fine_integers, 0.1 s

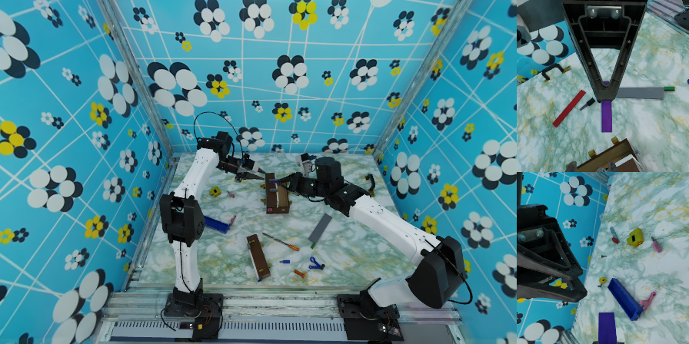R 340 -3 279, 44 81 -38, 26 -52 -81, 10. L 371 65 283, -13 -92 -37, -85 29 -43, 19. Camera -118 69 883, 64 1 -77, 1 -100 -1
34018,-295,27944,-20223,-32,-6423,1034,37066,6514,28293,9904,-19265,12061,1944

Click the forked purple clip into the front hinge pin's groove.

34081,-334,29519,-19869,-128,-6924,0,36336,5944,29825,9406,-19225,12468,2014
